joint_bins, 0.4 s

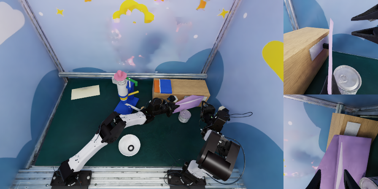R joints -33 81 28 40 -33 72, 367 -448 179, 98 -2 -19, -19 -17 -97, 39. L joints -52 156 120 30 19 1, 397 -305 121, 32 -94 -9, -95 -32 1, 2. Camera -131 -47 880, 63 -2 -77, -1 -100 2

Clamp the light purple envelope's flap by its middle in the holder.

128 130 128 130 127 129 106 131 91 79 138 132 128 0
